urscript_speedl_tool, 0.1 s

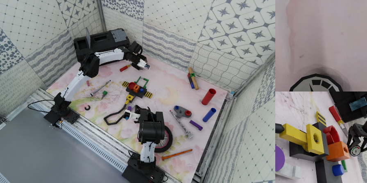R -7 899 468, -36 28 89, 37 -83 41, 0. L 45 930 852, 57 78 25, -51 58 -63, 63. Camera 964, 0 84 55, 100 0 0

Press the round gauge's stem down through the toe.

speedl(in_tool([0.000, 0.000, 0.000, 0.00, 0.00, 0.00]), a=5) # right
rq_move(255) # right
speedl(in_tool([0.001, -0.005, 0.023, 0.00, 0.00, 0.00]), a=5) # left
rq_move(74) # left
